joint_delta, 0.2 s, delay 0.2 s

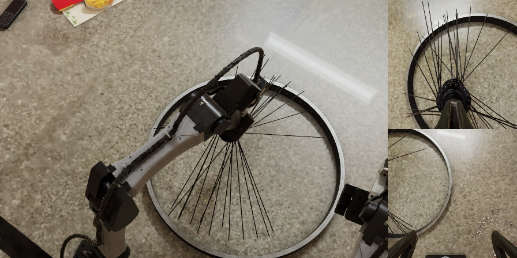R joints -14 78 99 -84 -7 -11, 277 -277 306, 46 1 -89, -2 -100 -2, 93. L joints -27 101 105 -61 -10 -1, 406 55 249, 54 -9 -83, -36 -92 -14, 9. Camera -146 -59 1276, 42 17 -89, 38 -93 0

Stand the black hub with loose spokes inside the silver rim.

L419546499509453441492
